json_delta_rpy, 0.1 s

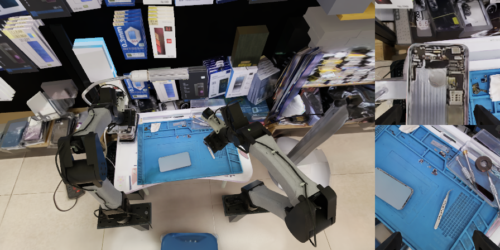R 237 -125 169, 43 36 -83, 63 -77 -1, 81. L 399 250 91, 42 -8 -90, -11 -99 4, 82. Camera -151 -7 920, 51 -3 -86, -9 -100 -2

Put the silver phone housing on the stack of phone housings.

{"left": {"position": {"x": -0.2, "y": -0.4, "z": 7.8}, "grip": 0.90}}
